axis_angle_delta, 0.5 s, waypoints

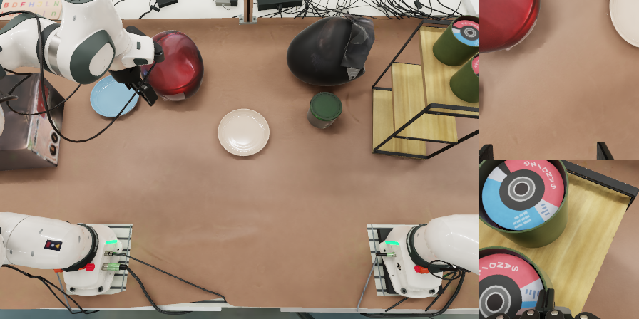R 421 -644 431, 35 19 -92, 33 -94 -7, 3. L 416 324 301, 0 0 -100, -64 -77 0, 88. Camera -37 23 1038, 32 1 -95, 0 -100 -2

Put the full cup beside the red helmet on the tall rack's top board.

right position: -0.2 -0.1 0.2; rotation: -0.08 -0.20 0.98 0.6; gripper: 2.0
left position: 0.0 0.0 0.0; rotation: -0.12 0.99 0.05 0.1; gripper: 8.9
